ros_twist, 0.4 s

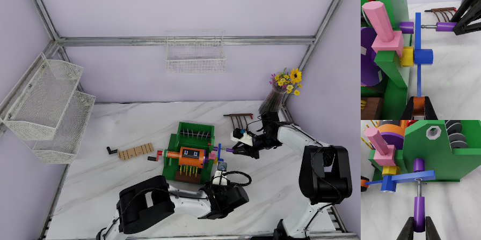R 352 -193 105, 13 70 -70, 98 -18 1, 13. L 250 -107 67, 85 -16 -50, -18 -98 1, 13. Camera -116 60 878, 64 -2 -77, -2 -100 0

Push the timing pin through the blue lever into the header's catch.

right_twist: {linear: {x: 0.003, y: 0.009, z: 0.001}, angular: {x: 0.00, y: 0.00, z: 0.00}}
right_gripper: {position: 0.000}
left_twist: {linear: {x: 0.000, y: 0.001, z: -0.001}, angular: {x: 0.00, y: 0.00, z: 0.00}}
left_gripper: {position: 0.010}
